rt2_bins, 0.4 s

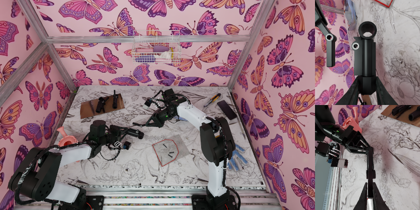R 347 2 143, -11 81 -58, 86 -21 -46, 8. L 339 129 81, 60 -61 -52, -47 25 -85, 30. Camera -116 -51 884, 62 0 -78, 0 -100 -1

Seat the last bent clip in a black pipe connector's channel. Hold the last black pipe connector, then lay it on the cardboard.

0 128 128 128 128 128 128 255 128 128 128 127 128 128 255
